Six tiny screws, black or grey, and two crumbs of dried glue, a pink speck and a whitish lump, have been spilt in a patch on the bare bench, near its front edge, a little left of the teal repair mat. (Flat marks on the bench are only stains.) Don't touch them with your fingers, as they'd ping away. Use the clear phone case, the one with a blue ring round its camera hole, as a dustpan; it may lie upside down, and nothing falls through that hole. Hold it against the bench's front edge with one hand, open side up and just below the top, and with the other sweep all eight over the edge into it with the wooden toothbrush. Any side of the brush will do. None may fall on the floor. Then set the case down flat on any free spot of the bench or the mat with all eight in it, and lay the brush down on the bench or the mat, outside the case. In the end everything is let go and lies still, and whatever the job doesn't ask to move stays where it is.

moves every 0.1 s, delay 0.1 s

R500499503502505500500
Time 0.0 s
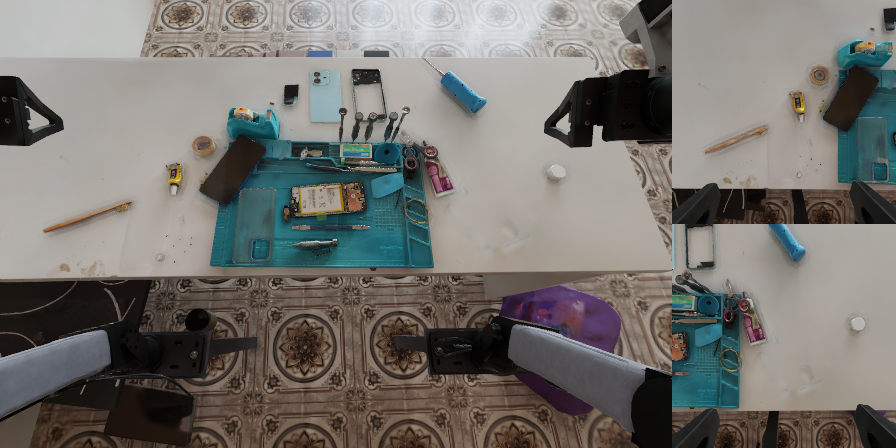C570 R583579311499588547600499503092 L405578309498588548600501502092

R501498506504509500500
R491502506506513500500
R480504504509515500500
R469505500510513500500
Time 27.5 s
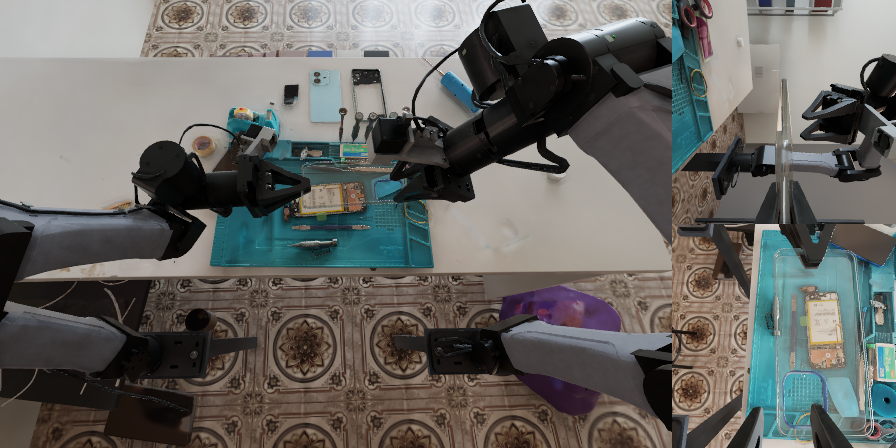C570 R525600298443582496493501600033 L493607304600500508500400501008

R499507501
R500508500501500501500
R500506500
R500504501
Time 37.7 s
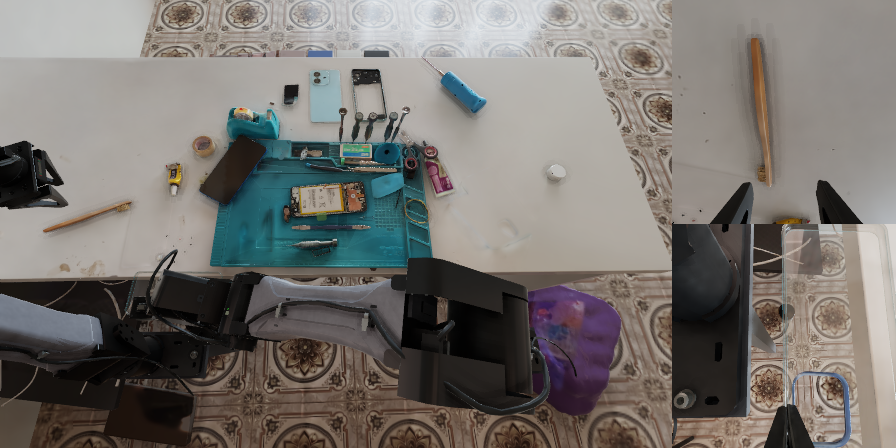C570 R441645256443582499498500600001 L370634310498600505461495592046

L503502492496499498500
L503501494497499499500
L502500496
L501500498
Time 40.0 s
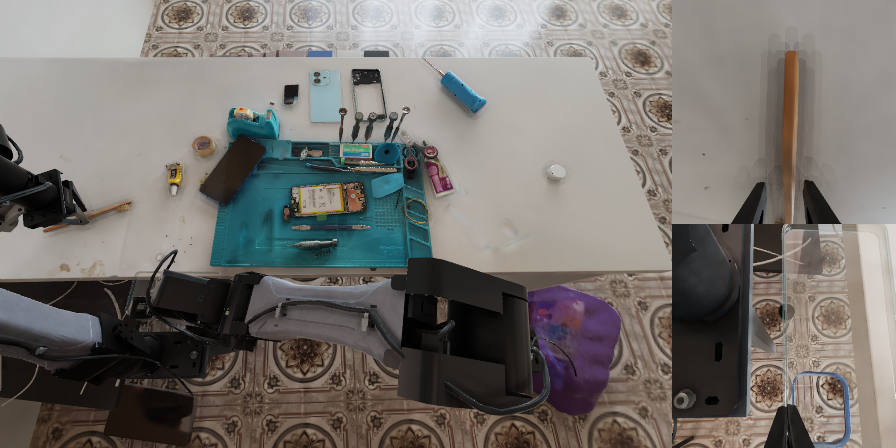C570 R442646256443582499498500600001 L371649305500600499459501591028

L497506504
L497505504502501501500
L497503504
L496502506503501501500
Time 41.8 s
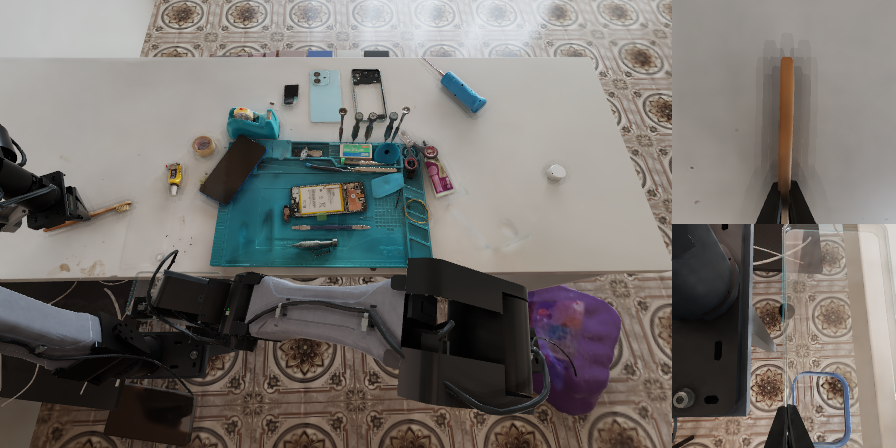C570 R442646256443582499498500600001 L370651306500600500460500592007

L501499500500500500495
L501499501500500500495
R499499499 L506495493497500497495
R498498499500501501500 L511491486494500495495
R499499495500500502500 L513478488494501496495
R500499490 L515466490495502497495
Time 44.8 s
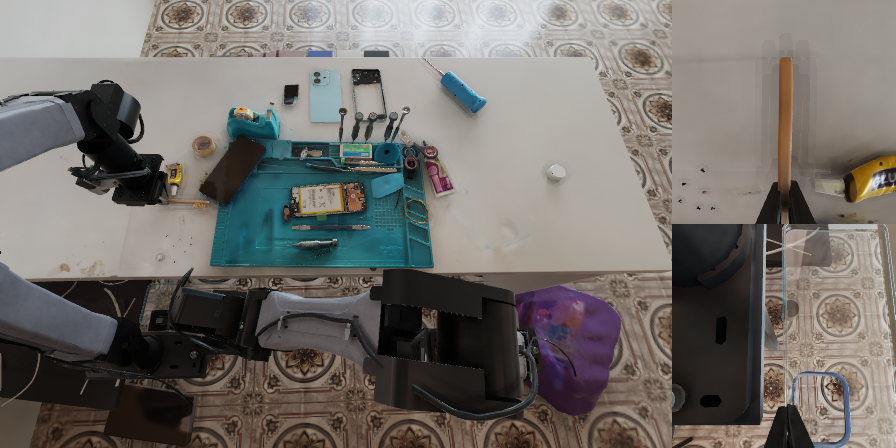C570 R444654252443582499497500600001 L412648313500600493501507600007

L502499505
L502498505
L502498505
L502498505
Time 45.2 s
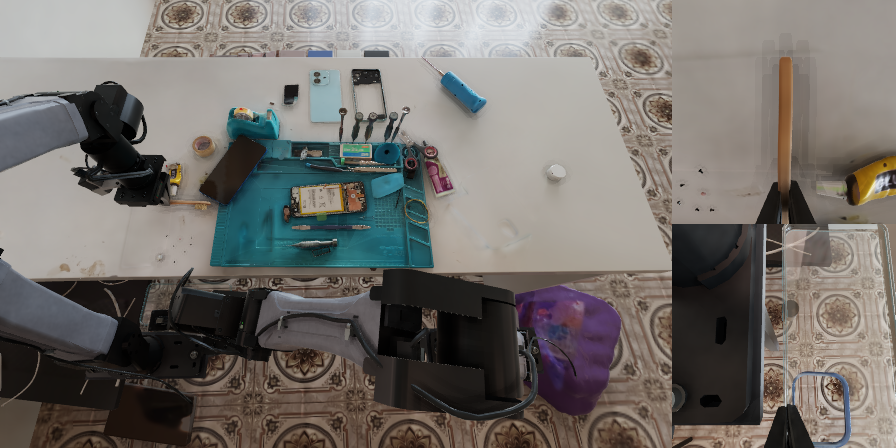C570 R444654252443582499497500600001 L413648313500600493501507600007

L501498505
L500498505
L499497504
L499498502
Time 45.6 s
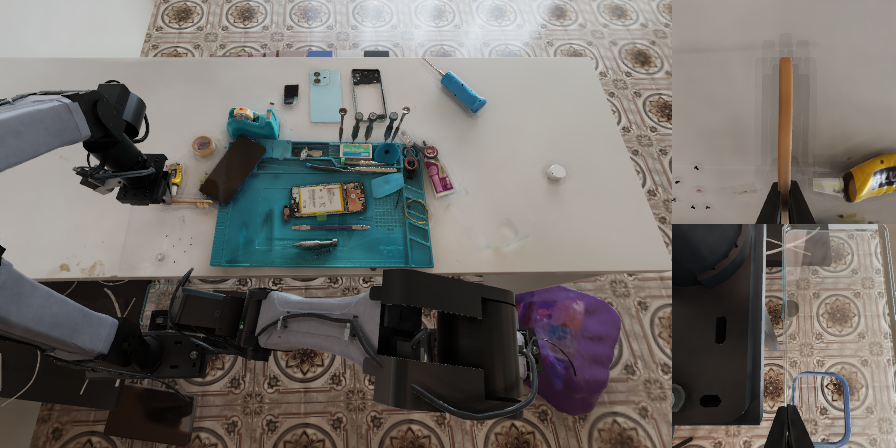C570 R444655252443582499497500600001 L413648314500600493500507600007

hold
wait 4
R500500501
R501500502500500499500
R500500506
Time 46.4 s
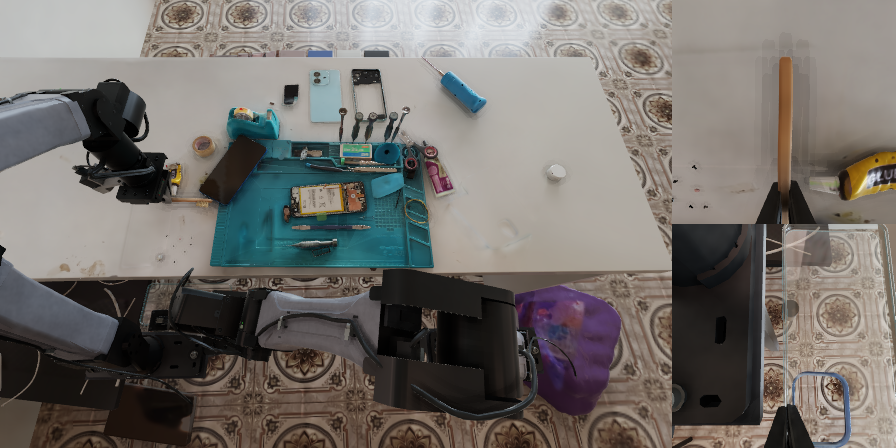C570 R444655252443582499497500600001 L413648315500600493500507600007

R499500509500502499500
R499499509
R499498510
R499497512500502499500
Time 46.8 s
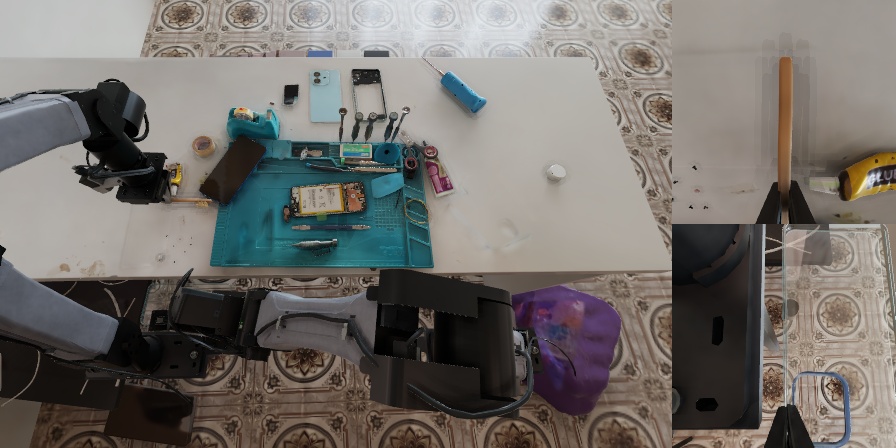C570 R443655252443582499497500600001 L413648315499600493500507600007

R499497513
R499498514500503499500
R500498514500503500500
R500499512
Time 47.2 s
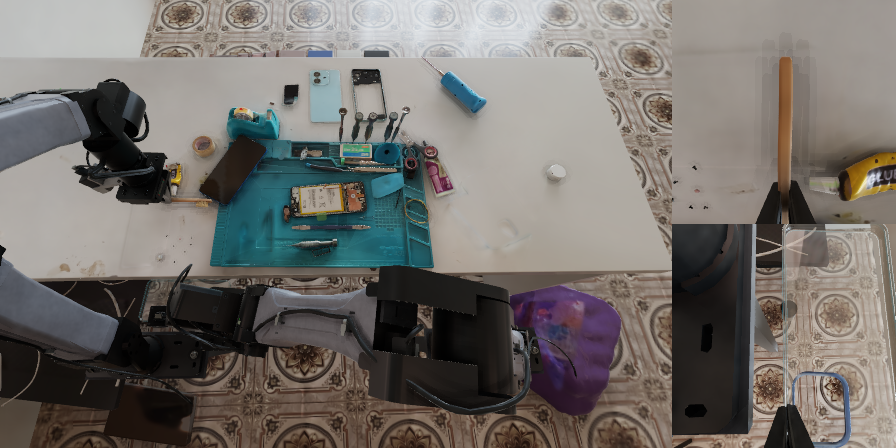C570 R443655254443582499499500600001 L413648315499600493500507600007

R500498510
R500498509
R500498509
R500498509
R500498509
R500498509
R500499508
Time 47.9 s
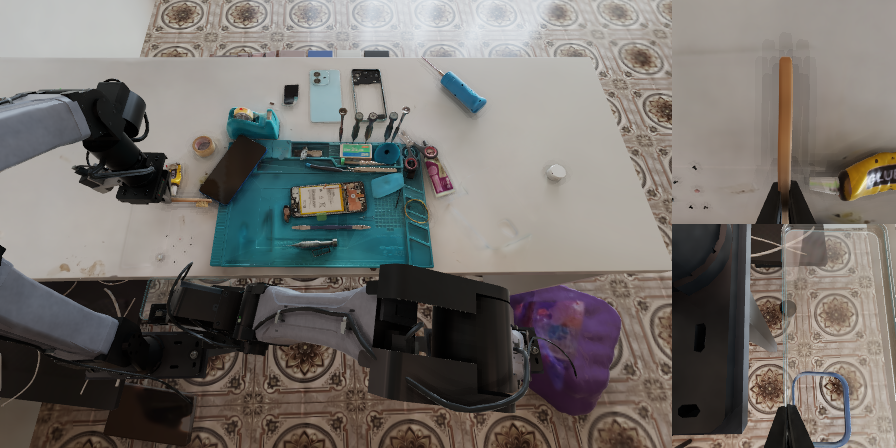C570 R443655255443582499499500600001 L413648315499600493500507600007

R500499507
R500499506
R499499506
R499499505
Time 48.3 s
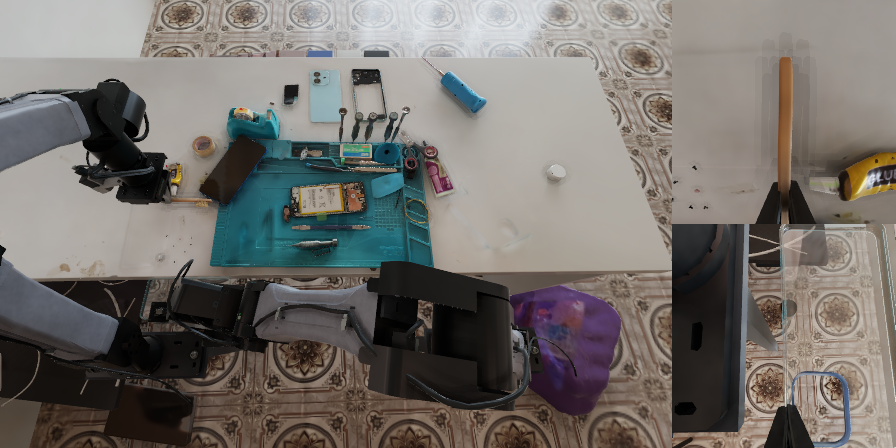C570 R443655255443582499498500600001 L413648315499600493500507600007

R499499505
R499499505
R499499505
R499499505
R499499505
R499499505
R499499504
R499499504
R499499504
R499499504
R499499504 L496500501500503500495
R499499504 L493501501501506500495
R499499504 L484503499502504501495
R499499504 L476505497503502501495
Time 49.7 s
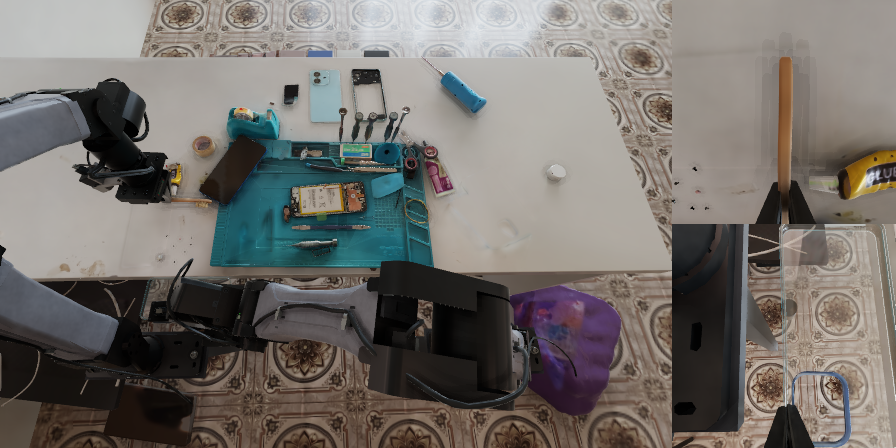C570 R443655255443582499499501600002 L413648315499600493503507600007

R499499504 L474509491502499501495
R499499504 L478511483502498501495
R499499503 L488510479
R499499503 L493508479503500501495
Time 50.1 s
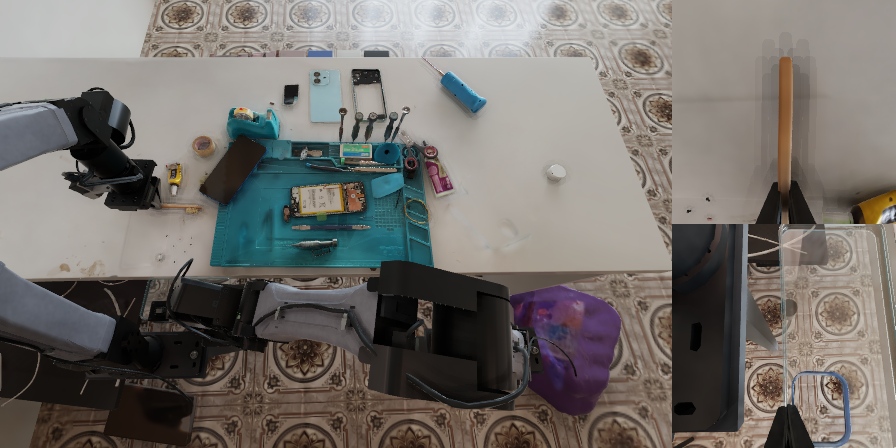C570 R443655255443582499499501600002 L407651311499600492501508600007

R499499504 L496505479503500501495
R499499503 L496506476
R499499503 L497506470500500501495
R499499503 L497506465
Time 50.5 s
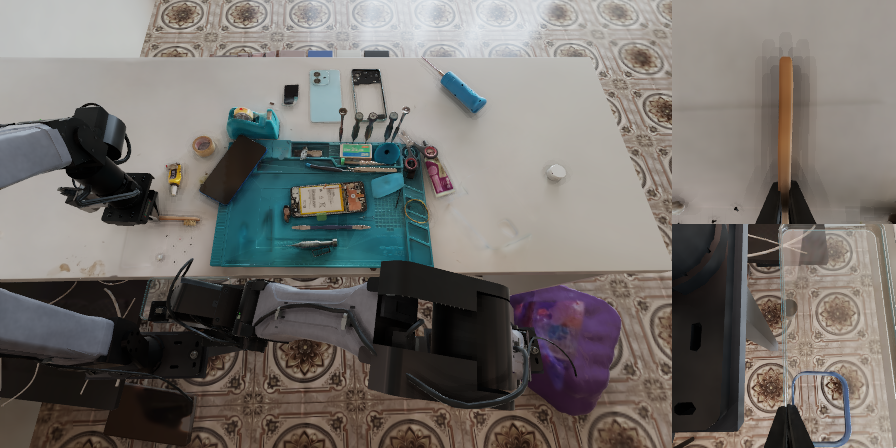C570 R443655255443582498499501600002 L407651306499600494501506600007

R499499503 L498506462
R499499504 L499506460
R499499504 L500505459498500500495
R499499503 L500505460
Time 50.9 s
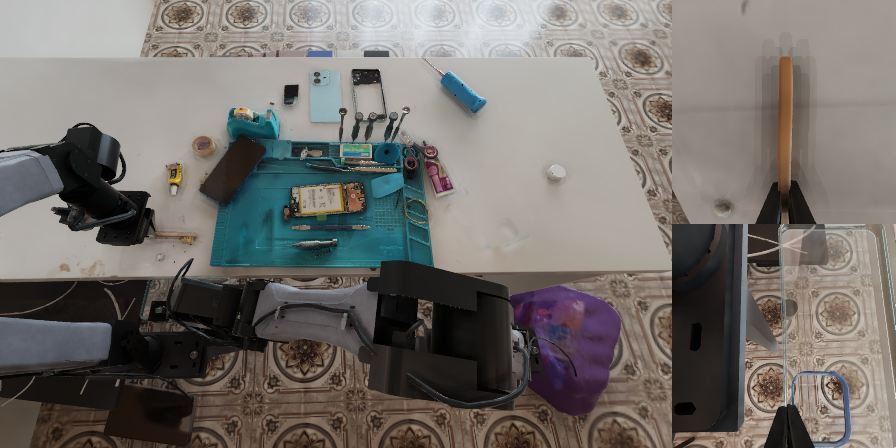C570 R443655255443582498499501600002 L407651296499600495501505600007

R499499503 L500506456496501499495
R499499503 L500506456495501499495
R499499503 L501505454495501499495
R499499503 L503505452494501499495
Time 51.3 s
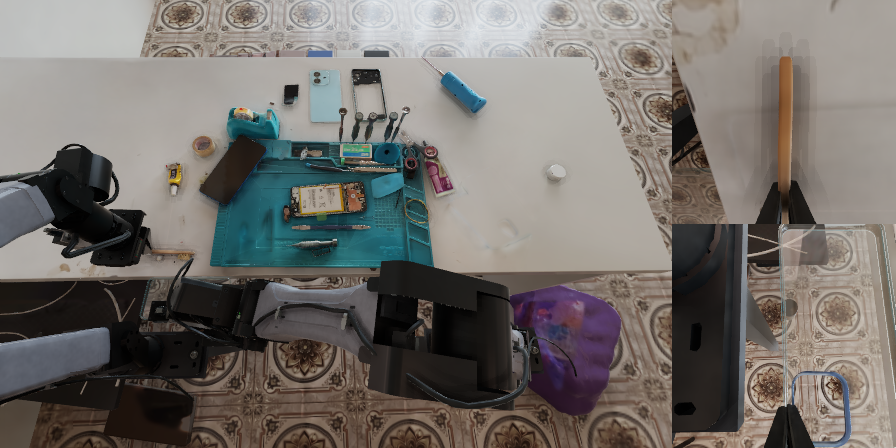C570 R443655255443582498499501600002 L407651286498600497501503600007

R499499503 L503505447491500499495
R499499504 L503504446489499499495
R499499503 L502504457489499500495
R499499503 L503501459487500499495
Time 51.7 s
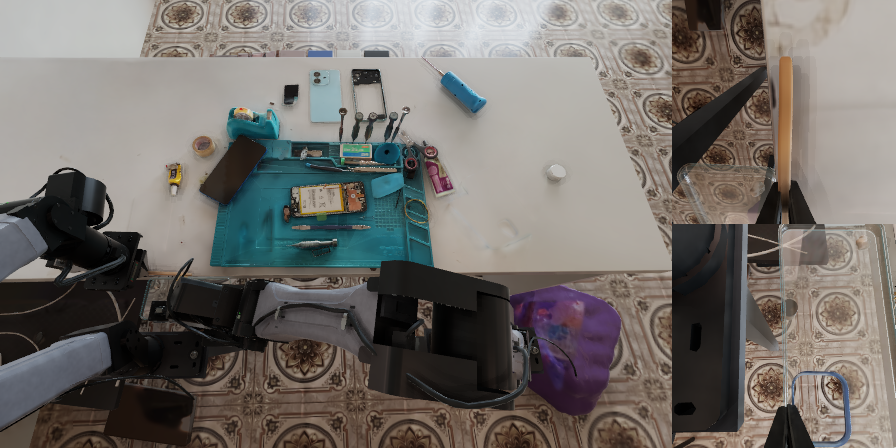C570 R443655255443582498499501600002 L408651275499600493501507600007

R499499504 L502499462486500499495
R499499503 L502498466488500499495
R499499503 L501493472489500499495
R499499503 L500489477489500499495
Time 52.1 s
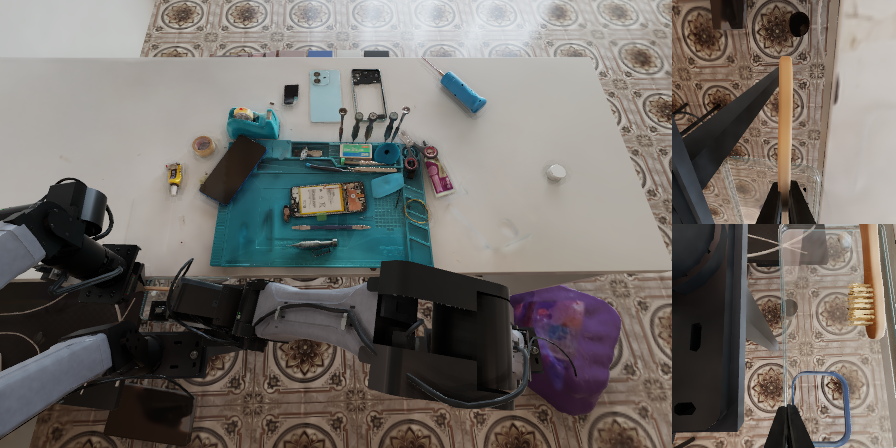C570 R443655255443582498499501600002 L408650268499599484501516599007

R499499503 L499489485492500500495
R500499503 L497490494496500500495
R499499503 L497493498
R499499503 L497494499499499500495
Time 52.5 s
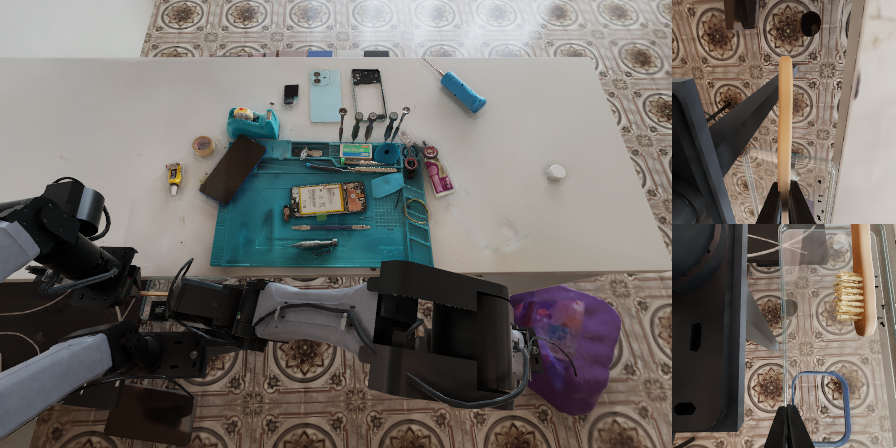C570 R443655255443582498499501600002 L408648265499598480501520598007

R499499504 L497495501
R499499503 L497496500499499500495
R499499503 L498497498
R499499504 L498499496
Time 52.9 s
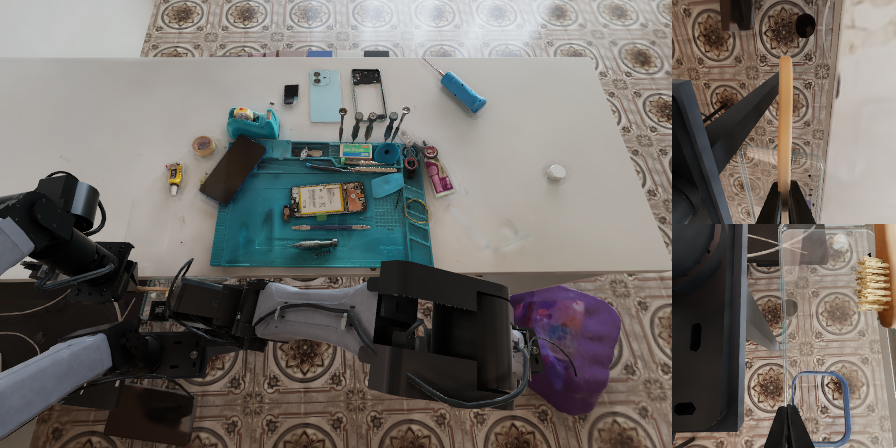C570 R443655255443582498499501600002 L407646268499598482501518598007

R499499503 L499500494
R499499503 L499500494
R499499503 L499500494
R499499503 L499500494
R499499504 L499500495
R499499503 L500500496
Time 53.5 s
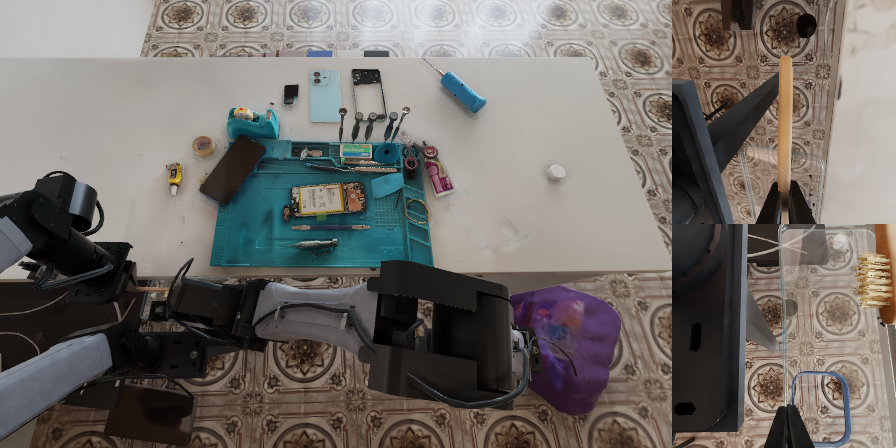C570 R443655255443582498499501600002 L407646267499598481501519598007

R499499503 L500500498
R500499503
R499499503
R499499503
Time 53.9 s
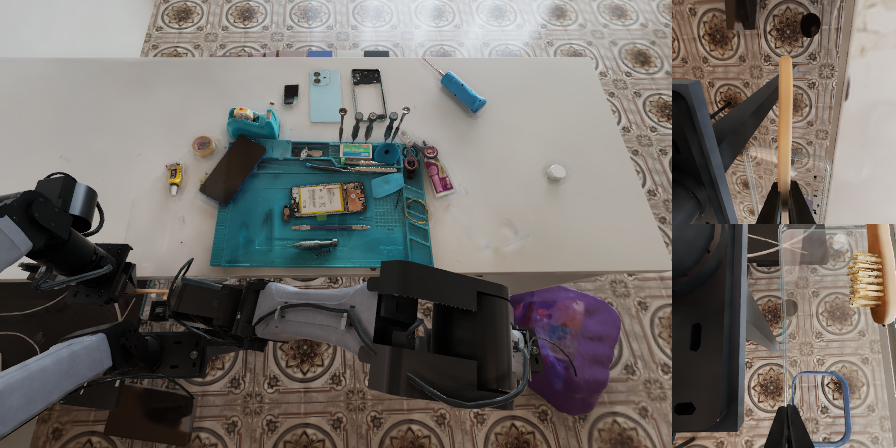C570 R443655255443582498499501600002 L407646266499598479501521598007

R499499504
R499499503 L499500508503499501495
R499499503 L498501516505499501495
R499499503 L496501531507499501495
R499499503 L495501544508499501495
R499499503 L496501543509498501495
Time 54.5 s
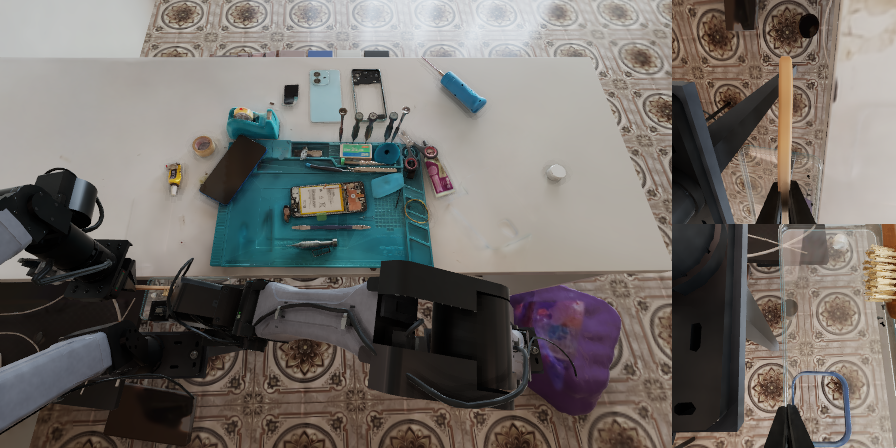C570 R443655255443582498499501600002 L407646268499598479501521598007

R499499503 L497501547510498500495
R499499503 L498500548509499500495
R499499503 L498500552509499499495
R499499503 L499501555509499499495
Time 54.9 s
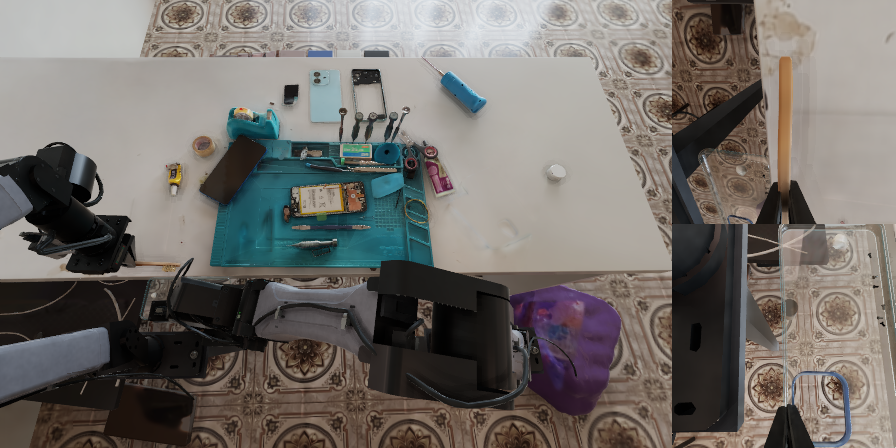C570 R443655255443582498499502600002 L404645281498599483501517599007

R500499503 L500501555509498499495
R499499503 L502502553509498498495
R499499503 L502504553509498498495
R499499503 L503506553509498498495
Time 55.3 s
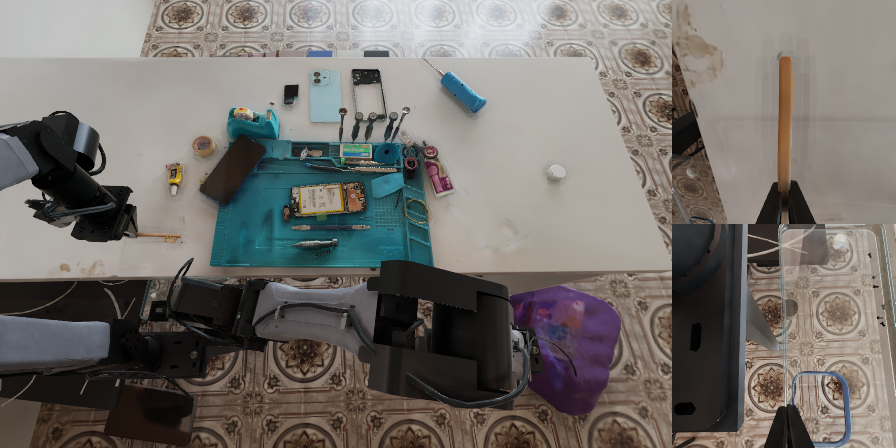C570 R443655255443582498499502600002 L402645294497599487501513599007

R499499503 L505506545508498498495
R500499503 L506509539508500498495
R499499504 L506512534508500498495
R499499503 L507514518507500497495
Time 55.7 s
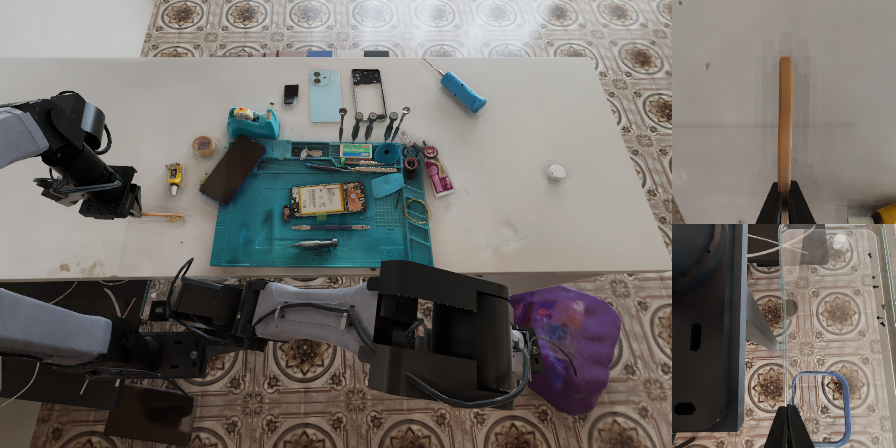C570 R443655255443582498499502600002 L400646306496599490501510600007

R499499503 L507515503506500497495
R499499503 L508514490505500497495
R499499503 L508513482504500497495
R499499503 L507506483505500497495
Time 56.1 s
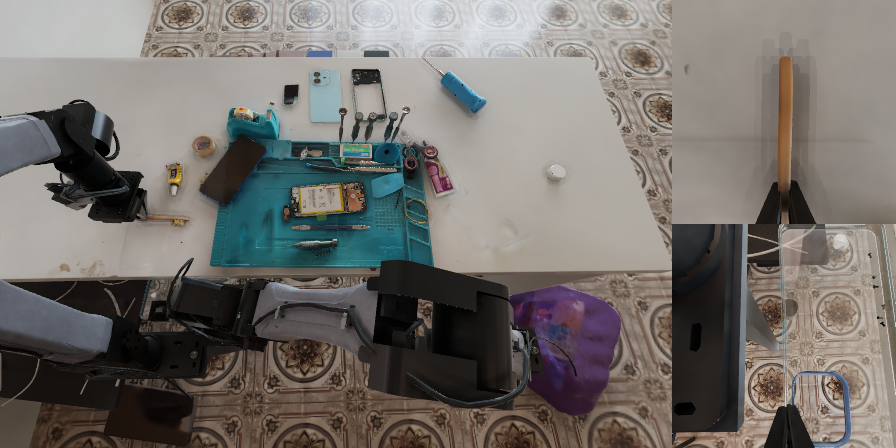C570 R443655255443582498499502600002 L401651305496599490501510599007

R499499503 L506505480504501498495
R499499503 L505505474503501498495
R499499503 L505505468502501498495
R500499504 L504505464
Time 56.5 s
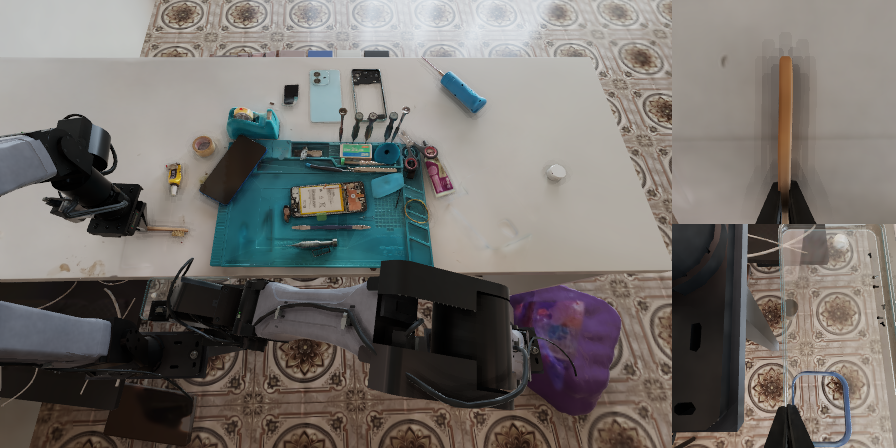C570 R443655255443582498499502600002 L402651298497600492502508600007

R499499503 L504505464
R499499503 L504505464
R499499503 L504505463500502498495
R499499503 L504505461499502498495
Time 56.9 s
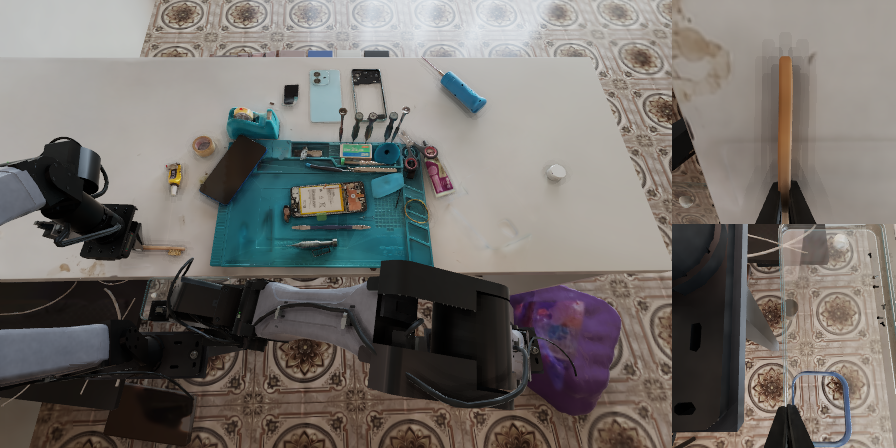C570 R443655255443582498499502600002 L402651288498600494501507600007

R499499503 L504505457497503498495
R499499503 L505505452494502498495
R499499503 L506504447491502499495
R499499503 L506505456491502499495
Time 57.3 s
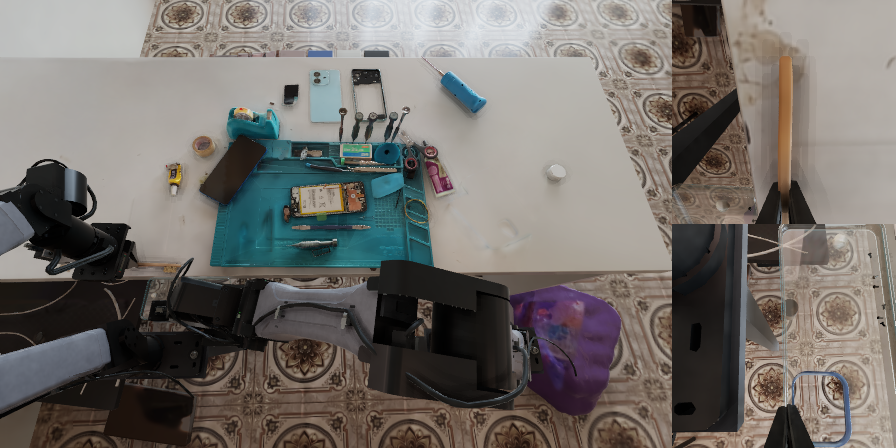C570 R443655255443582498499502600002 L401651278498600494501506600007

R499499503 L506501460489501498495
R499499504 L505499465489500498495
R499499503 L504498470490500499495
R499499503 L504493476492500499495
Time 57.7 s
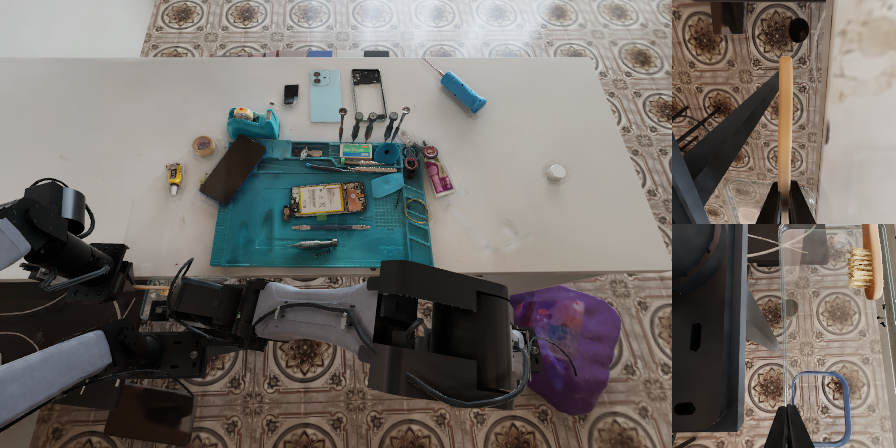C570 R443655255443582498499502600002 L402651268499599484501516599007

R499499503 L503488481492500499495
R499499504 L501488490495499500495
R499499503 L499489499499500501495
R499499503 L498492505
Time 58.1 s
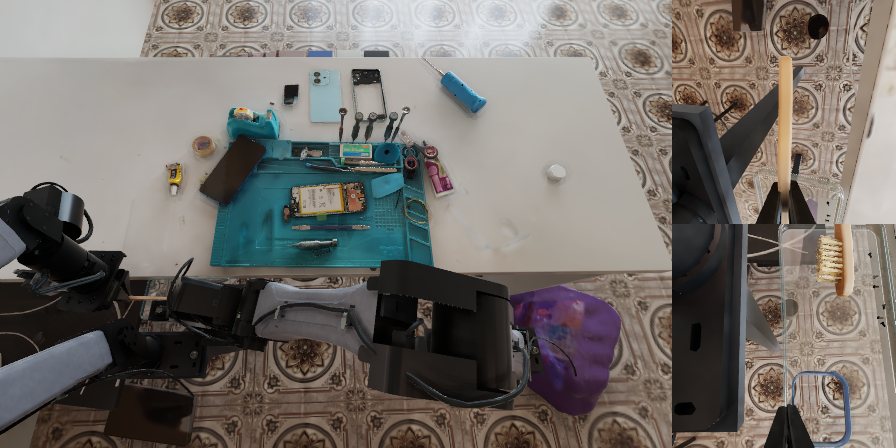C570 R443655255443582498499502600002 L403649263501597476501524597007

R499499503 L498494506502500501495
R500499503 L497494507503500501495
R499499504 L497495507503500501495
R499499504 L498497505
